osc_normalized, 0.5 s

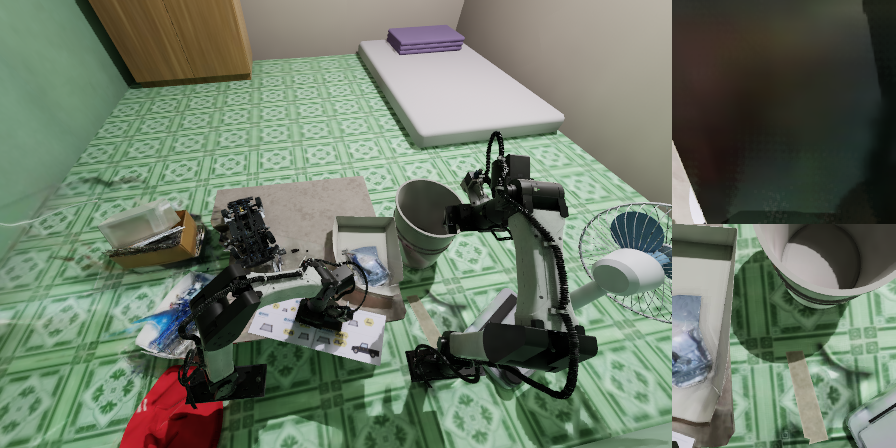R 276 -355 313, 47 2 -88, -2 -100 -3, 94. L 175 62 26, 5 17 -98, -95 31 1, 76. Camera -117 8 849, 62 -4 -79, -8 -100 -1

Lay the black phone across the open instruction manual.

[-0.065, -0.441, -0.376, -0.012, -0.086, -0.238, -1.00, -0.004, 0.000, -0.003, 0.013, -0.005, -0.007, -0.99]
